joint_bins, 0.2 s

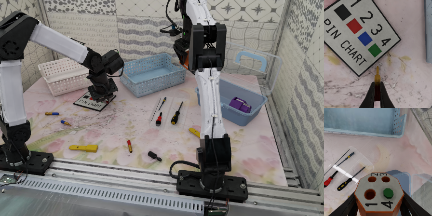R joints 15 132 145 -89 3 -31, 470 -193 196, 22 1 -97, 69 -71 15, 64. L joints -37 102 63 -33 -19 -72, 327 125 52, 40 8 -91, 57 -80 18, 10. Camera -486 -237 638, 80 13 -59, 16 -99 0

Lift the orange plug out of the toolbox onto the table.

139 129 132 135 134 143 137 135 124 130 118 140 121 0
